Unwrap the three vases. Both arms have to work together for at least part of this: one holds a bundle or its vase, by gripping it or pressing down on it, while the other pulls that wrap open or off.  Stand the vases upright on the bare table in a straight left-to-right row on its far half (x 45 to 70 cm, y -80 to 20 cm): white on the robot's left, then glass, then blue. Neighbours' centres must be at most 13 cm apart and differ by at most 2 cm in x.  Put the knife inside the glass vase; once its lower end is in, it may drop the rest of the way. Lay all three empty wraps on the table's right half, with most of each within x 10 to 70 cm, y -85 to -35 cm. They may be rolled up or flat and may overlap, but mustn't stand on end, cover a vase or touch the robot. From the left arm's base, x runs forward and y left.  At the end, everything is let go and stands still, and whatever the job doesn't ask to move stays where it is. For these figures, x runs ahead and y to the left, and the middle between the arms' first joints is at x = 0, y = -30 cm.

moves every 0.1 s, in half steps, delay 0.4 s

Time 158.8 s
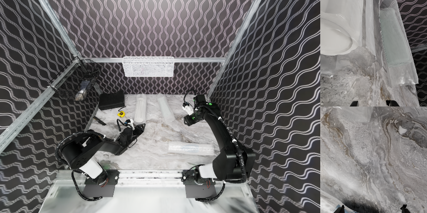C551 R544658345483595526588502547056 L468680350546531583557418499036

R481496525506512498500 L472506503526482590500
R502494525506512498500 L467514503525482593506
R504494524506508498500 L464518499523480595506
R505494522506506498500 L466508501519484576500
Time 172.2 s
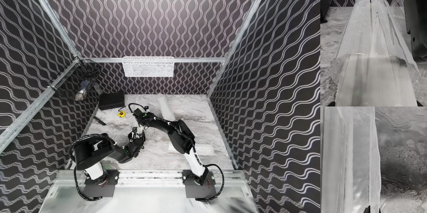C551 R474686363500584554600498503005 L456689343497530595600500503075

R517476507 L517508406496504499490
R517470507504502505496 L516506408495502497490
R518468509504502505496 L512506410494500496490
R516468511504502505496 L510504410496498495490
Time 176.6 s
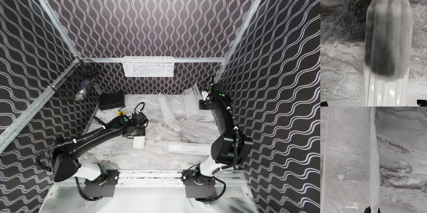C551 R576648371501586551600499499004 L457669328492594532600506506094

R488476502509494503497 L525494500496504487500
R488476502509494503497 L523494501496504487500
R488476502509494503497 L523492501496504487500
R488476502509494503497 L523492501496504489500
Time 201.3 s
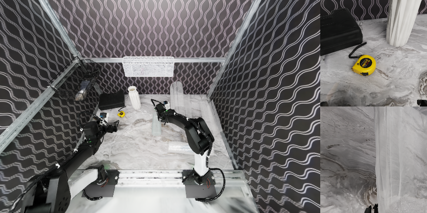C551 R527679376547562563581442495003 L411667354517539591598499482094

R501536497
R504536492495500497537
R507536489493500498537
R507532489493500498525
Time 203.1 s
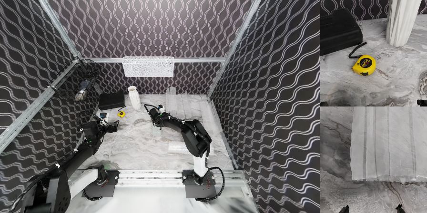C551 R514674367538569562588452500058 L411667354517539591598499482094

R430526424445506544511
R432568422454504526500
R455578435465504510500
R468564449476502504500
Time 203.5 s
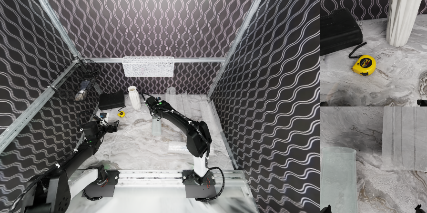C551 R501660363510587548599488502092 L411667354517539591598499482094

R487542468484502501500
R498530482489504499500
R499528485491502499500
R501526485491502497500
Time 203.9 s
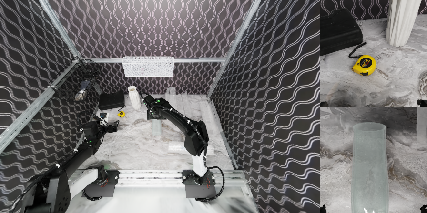C551 R492665356500594534600500502093 L411667354517539591598499482094

R501526485491500497500
R501526485491500497500
R502526487491500497500
R502526487491500497500
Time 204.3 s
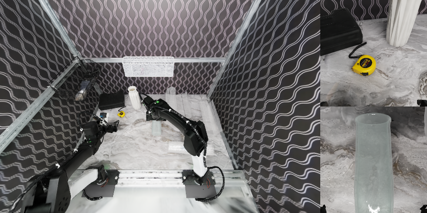C551 R492665356499595533600501501093 L411667354517539591598499482094

R502526487492500496500
R502526487492500496500
R502526487492500496500
R502526487492500496500
R502526487492500496500
R502526487492500496500
R503522489492500496500
R499516492
R498512494
R498508494
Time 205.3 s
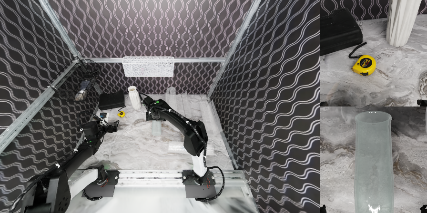C551 R492666355499595532600500501093 L411667354517539591598499482094

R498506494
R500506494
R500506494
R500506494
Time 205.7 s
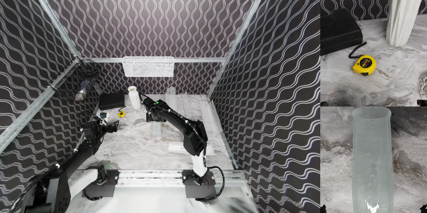C551 R492668354500595530600500501093 L411667354517539591598499482094

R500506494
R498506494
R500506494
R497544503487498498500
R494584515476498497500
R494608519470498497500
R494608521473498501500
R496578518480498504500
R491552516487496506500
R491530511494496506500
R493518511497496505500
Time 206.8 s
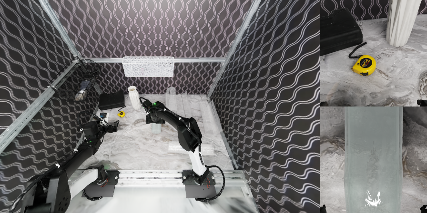C551 R492682355503598518600497501093 L411667354517539591598499482094

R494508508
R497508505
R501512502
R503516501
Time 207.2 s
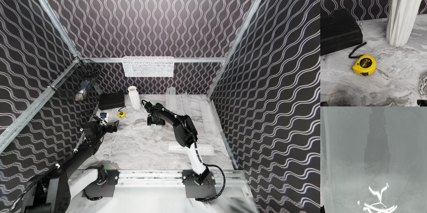C551 R492692357501599511600498501093 L411667354517539591598499482094

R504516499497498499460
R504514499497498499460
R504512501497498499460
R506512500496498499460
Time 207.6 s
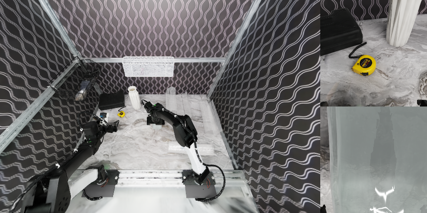C551 R490692358499599512600500501093 L411667354517539591598499482094

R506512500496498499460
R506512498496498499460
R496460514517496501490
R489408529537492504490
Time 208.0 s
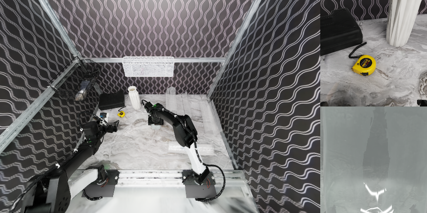C551 R491692358500599512600500501074 L411667354517539591598499482094

R485370549559492508490
R479332568580488511490
R467316591597486520490
R460316608609486525490
R459330617614486527490
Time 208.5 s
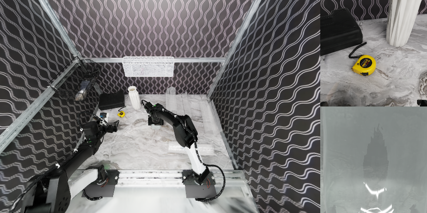C551 R491692357501599515600499503074 L411667354517539591598499482094

R456336622617486528490
R451330624620486530490 L548508473496522501495
R445308626623486535490 L596514447495544504495
R439288639630488543490 L637522423492562507491
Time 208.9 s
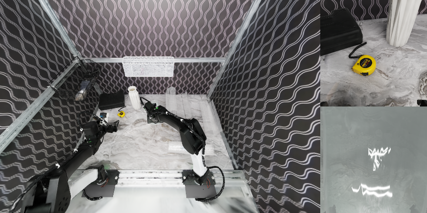C551 R489678364493588548599501513074 L411667354517539591598499482094

R436276650635488550490 L654540406486570509493
R434286668636490554490 L653554403483572512490
R434314682639490555490 L648558400481572513493
R437342690636490554490 L644556401481570513491
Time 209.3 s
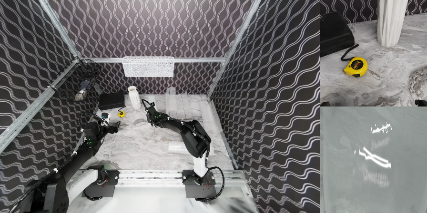C551 R485678373484569570597499524074 L418665351525537589596501472089

R434338687641486556490 L642552402484570514494
R444326643628486554490 L640548403485570513491
R461312593614488551490 L638540408487568513493
R482316535592490543490 L640524415491568509490
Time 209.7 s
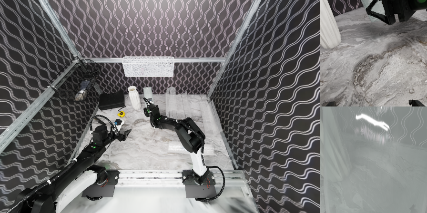C551 R476673394471532590595499531074 L446668335558543569576503435075

R498328501571494537490 L644514418494568506493
R497346491559496533490 L641512423497566503491
R497372492549496528490 L637514425498564501494
R500402494539498521490 L622526436500554494500
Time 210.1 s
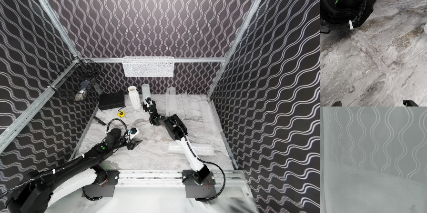C551 R469680415465502594594499535074 L469677319575554539546501411064

R500422494530498515490 L608536445502546487500
R499432496525498513490 L587538456503536484500
R499438496523498511490 L577530464504532482500
R499438496523498511490 L556504479506522481500
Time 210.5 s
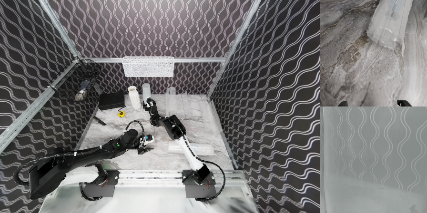C551 R469678415464493593593499536074 L488680309580558514518498402055

R499438498520498510490 L539488489505516484500
R499430498523498511490 L521482493504510486500
R497418499526498515490 L514488491501508491500
R497408499528498516490 L508498491501508496500
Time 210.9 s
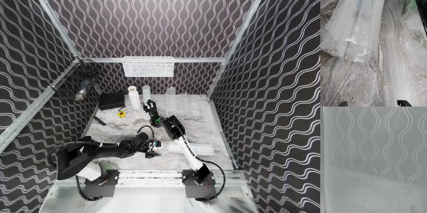C551 R469684415464497593593498536074 L502689302583556499501497400055

R497404499528498516490 L505502490499508496500
R498400501529498518490 L504502488499508498500
R498400501529498518490 L505502490499506498500
R498400501529498518490 L503504491499506498500
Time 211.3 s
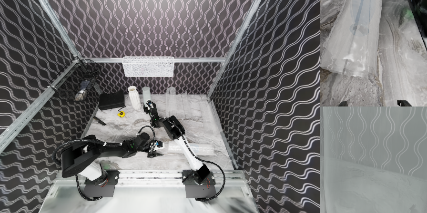C551 R469688415463500593593497537074 L504687303585552499499499400055

R496400501529498518490 L503504491499506498500
R498400501529498518490 L503504491499506498500
R498400501529498518490 L503506491497506499500
R498400501529498518490 L503506489497506499500
R498400501529500518490 L503506489498506501500
R498400501529500518490 L501506491
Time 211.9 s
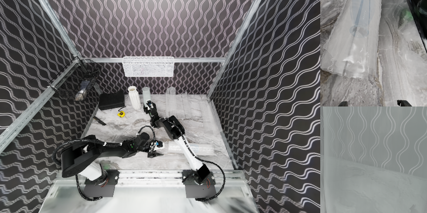C551 R469688414463501593593497537074 L504687303586551499499499400055

R498400501529500518490 L501506491
R498400501529500518490 L501506491
R498400501529500518490 L501506491
R500402500529500518490 L501506491
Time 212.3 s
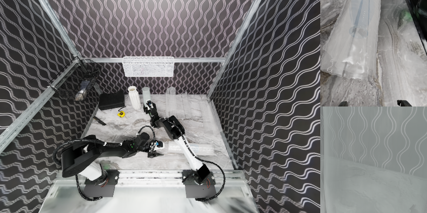C551 R469688414463500593593497537074 L504687303586551498499499400055

R500406500527500516490 L502506493
R499414503524500515490 L500506494
R499420503522500514490 L501504496
R499424503522500514490 L499502496
R500428500519500513490
R500430500519500513490
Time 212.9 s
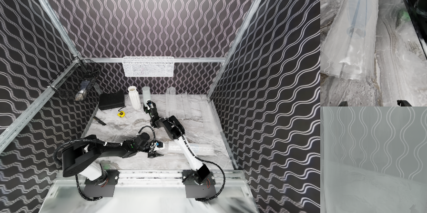C551 R469685414463496593593497537074 L504687302586551497497499400055

R500434500517500513490
R500434500517500513490
R500444500514500510490
R500454500511500509490
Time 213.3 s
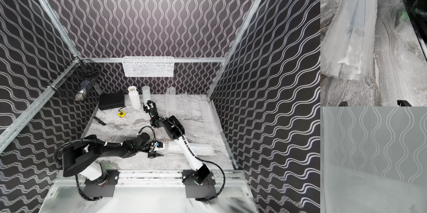C551 R469684415463495593593497537074 L504687302586551496496499400055

R500466500509500508490
R500476500504500507490
R500488500502500506490
R500498500499500504490
R500496500
R500502500497500505490
R502504499
R502508499497500505490
R502508499497500505490
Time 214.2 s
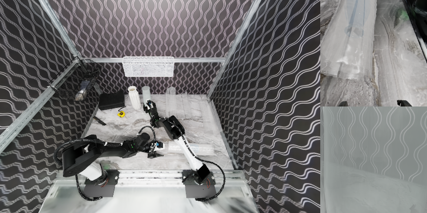C551 R469685415463497593593497537074 L504687302586551496496498400055

R502512499497500503490
R502516499497500503490
R502512499
R502508499
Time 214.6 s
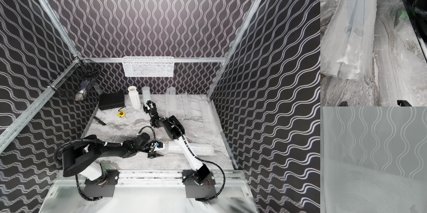C551 R469687415463499593593497537074 L504687302586551496496498400055

R502506499
R502504499
hold
R502494499
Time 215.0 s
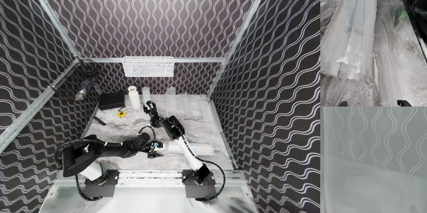C551 R469688415463502593593497537074 L504687302586551496496498400055

R500492500
R500492500
R500492500
R500492500
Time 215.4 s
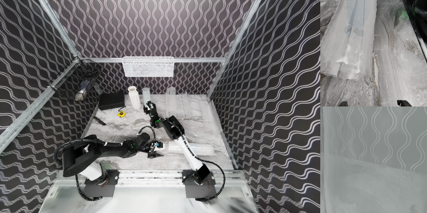C551 R469690414463502593593498537074 L504687302586551496496498400055

R500492500
R500492500
R500492500
R500494500
R501494502
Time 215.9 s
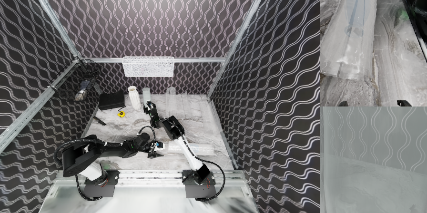C551 R469690414463501593593499537074 L504687302586551496496498400055

hold
hold
hold
R500502500497500499490
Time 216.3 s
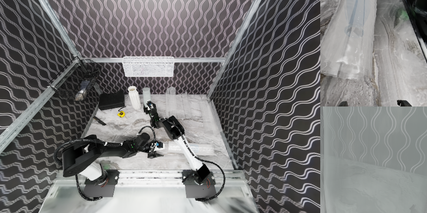C551 R469689414463500593593499537074 L504687302586551496496498400055

R501508502
R500510500497500499506
R502512499
R501512497497500499514
R503510495
R504516492495500497500
R505544490484500491494
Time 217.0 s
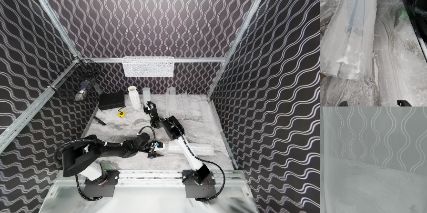C551 R469689414463500593593499537074 L504687301586551496496498400055

R506556485478500486504
R508560480476500485500
R514552466473500482507
R516534454471500482500
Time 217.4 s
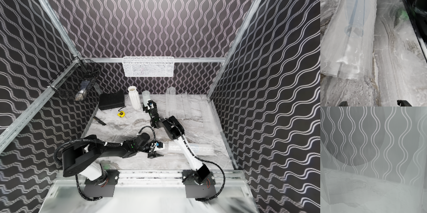C551 R469683414463490592593501537085 L504687301586551496496498400055

R521510436468500481500
R523496423466500482500
R532490413461498479500
R540494413456498477500
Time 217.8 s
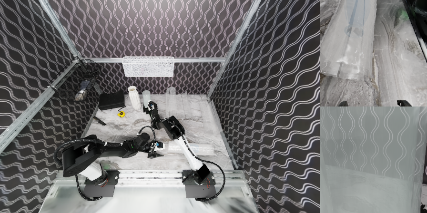C551 R471685411463493593593501537090 L504687301586551496496498400055

R561486410446496470500
R574476406438492466500
R590476403432490461500 L526508502499502498500
R600486401430486460500 L551514502501502496500
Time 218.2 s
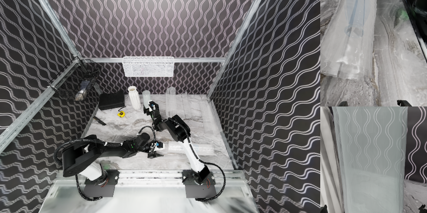C551 R475671399461499592592502539091 L504687301586551496496498400055

R632534408419486453500 L573518505500504494500
R650582406410484446500 L586514511501502491500
R655618402404480441500 L573502518501498489500
R652624392404474439500 L559496518501496491500
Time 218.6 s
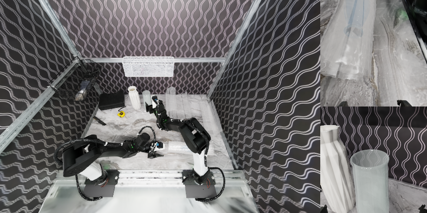C551 R483648388458508590591502542091 L505688301586552495495498400055

R637616385409464442500 L539494516502494493500
R625602374416458446500 L530494515501492496500
R615600365420454449500 L526498515501492497500
R610600356421450453500 L528498514501492497500
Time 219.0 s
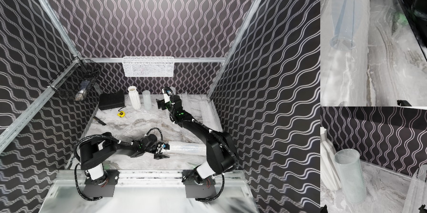C551 R506637382459531586590499544091 L515692300586550491490498400055

R609592352420450455495 L525498517501492497460
R606582349421448459495 L520498516501492497460
R600580346420448461494 L514498516501494497464
R597586343417448465500 L514500516501494497484
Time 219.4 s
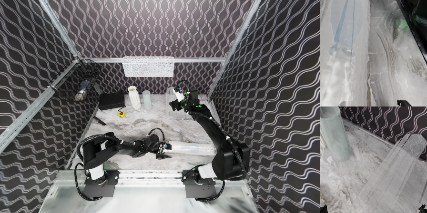C551 R531638374461560570582488556091 L519691300587549491490498400055

R586584341417452471500 L513500515501494497495
R574574342418454477500 L511502515
R543564357428462486500 L511502513
R521556373434472492500 L511502513
